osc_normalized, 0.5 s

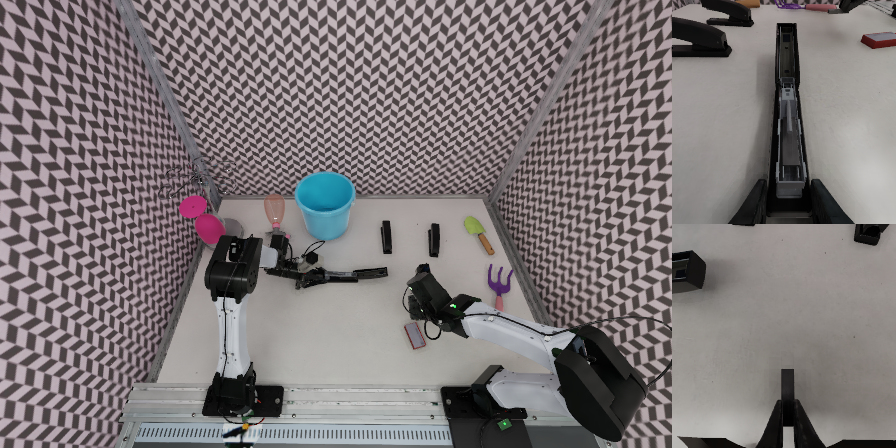R 255 -183 62, 56 0 -83, 6 -100 4, 9. L 365 112 13, 0 -93 -38, -100 0 2, 31. Camera -120 53 885, 64 2 -77, 1 -100 -2

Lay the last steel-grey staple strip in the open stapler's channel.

[0.152, 0.290, 0.111, -0.016, 0.035, 0.579, 0.93, 0.000, 0.000, 0.000, 0.000, 0.000, 0.000, 0.59]
